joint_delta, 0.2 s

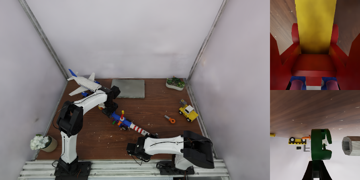R joints 76 85 43 -70 48 -63, 159 -191 96, 67 -42 -61, 52 85 -2, 11. L joints -31 118 93 -66 0 -88, 335 109 61, -1 1 -100, 85 -53 -1, 52. Camera -120 -53 896, 63 -1 -78, -1 -100 1

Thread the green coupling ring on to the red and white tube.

R493513523522514488489 L500500500500500500486
